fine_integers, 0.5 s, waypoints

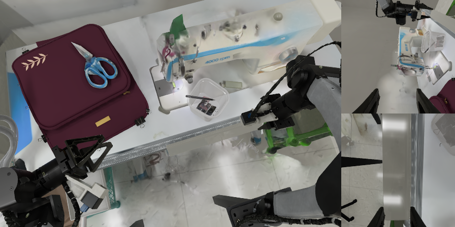R 252 -318 64, -2 31 -95, 100 -1 -2, 36. L 281 116 234, 29 -96 -1, -9 -2 -100, 54. Camera 143 -10 751, 30 -7 -95, -29 -96 -1
25236,-31791,6443,-20502,-20300,-3026,3626,28100,11642,23398,-4173,20958,-21051,5372

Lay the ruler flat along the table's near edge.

26152,-31433,4861,-20585,-20445,-3024,1966,25991,11784,22796,-3171,20848,-20742,5384
